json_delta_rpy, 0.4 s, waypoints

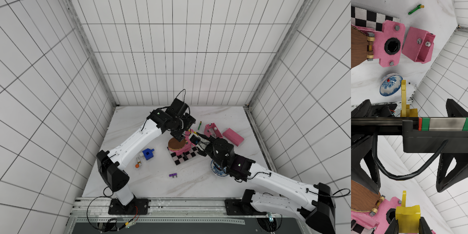R 268 -48 272, 83 49 -27, 54 -58 60, 24. L 308 -8 277, 33 -52 -78, 55 -57 61, 87. Camera -119 57 882, 64 1 -76, 0 -100 0

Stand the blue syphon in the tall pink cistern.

{"right": {"rotation": {"roll": 0.2, "pitch": 0.0, "yaw": 0.0}, "grip": 0.00}, "left": {"position": {"x": -10.7, "y": 77.4, "z": -29.4}, "rotation": {"roll": 12.3, "pitch": -5.4, "yaw": -24.8}}}
